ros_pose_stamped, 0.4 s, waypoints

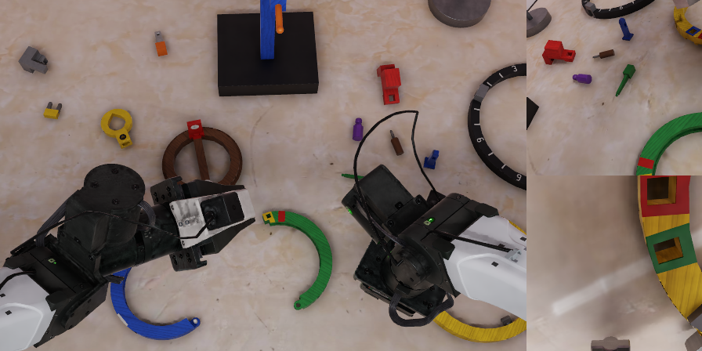R 173 -164 38, 2 3 -100, -49 -87 -3, 19. L 249 29 134, 42 -81 -41, -89 -29 -34, 34. Camera -6 -1 845, 39 0 -92, 0 -100 0
right_pose: {position: {x: 0.1730, y: -0.1645, z: 0.0382}, orientation: {x: -0.967, y: 0.253, z: -0.007, w: 0.016}}
right_gripper: {position: 0.0191}
left_pose: {position: {x: 0.2494, y: 0.0293, z: 0.1344}, orientation: {x: 0.621, y: -0.564, z: 0.510, w: 0.188}}
left_gripper: {position: 0.0338}

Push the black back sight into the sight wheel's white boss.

right_pose: {position: {x: 0.2033, y: -0.1315, z: 0.0974}, orientation: {x: -0.922, y: 0.359, z: 0.003, w: 0.144}}
right_gripper: {position: 0.0060}
left_pose: {position: {x: 0.1991, y: -0.0058, z: 0.1784}, orientation: {x: 0.586, y: -0.544, z: 0.586, w: 0.129}}
